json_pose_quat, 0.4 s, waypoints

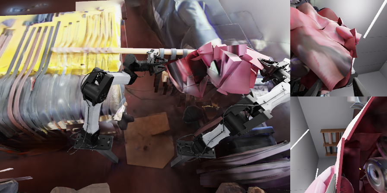R 341 -514 364, 89 45 -7, -7 -1 -100, 8. L 369 -87 271, -2 -98 18, 0 18 98, 51. Camera -194 -11 890, 50 3 -86, 7 -100 1
{"right": {"position": [0.341, -0.514, 0.364], "rotation": [0.585, -0.617, 0.390, -0.353], "gripper": 0.008}, "left": {"position": [0.369, -0.087, 0.271], "rotation": [0.769, 0.639, -0.007, -0.007], "gripper": 0.051}}

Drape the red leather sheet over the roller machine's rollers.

{"right": {"position": [0.342, -0.515, 0.363], "rotation": [0.587, -0.617, 0.389, -0.351], "gripper": 0.000}, "left": {"position": [0.369, -0.087, 0.270], "rotation": [0.768, 0.640, -0.006, -0.010], "gripper": 0.052}}
